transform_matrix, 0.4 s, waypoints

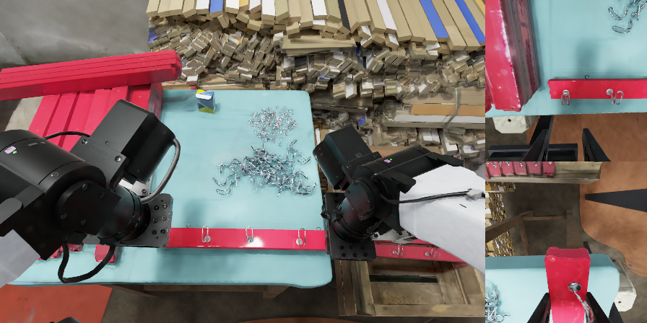R 186 -156 50, 1 -1 -100, -100 4 -1, 35. L 181 149 135, 16 0 -99, -3 -100 -1, 34. Camera 56 5 569, 48 1 -88, 1 -100 0
right matrix: -0.037 -0.999 0.007 0.186 -0.999 0.037 -0.012 -0.156 0.012 -0.007 -1.000 0.050; gripper: 0.035
left matrix: 0.986 -0.028 0.162 0.181 -0.029 -1.000 0.003 0.149 0.162 -0.008 -0.987 0.135; gripper: 0.034

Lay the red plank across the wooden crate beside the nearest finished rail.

right matrix: -0.036 -0.999 0.001 0.186 -0.999 0.036 0.005 -0.154 -0.005 0.000 -1.000 0.051; gripper: 0.000
left matrix: 0.987 -0.028 0.161 0.181 -0.029 -1.000 0.002 0.149 0.161 -0.006 -0.987 0.135
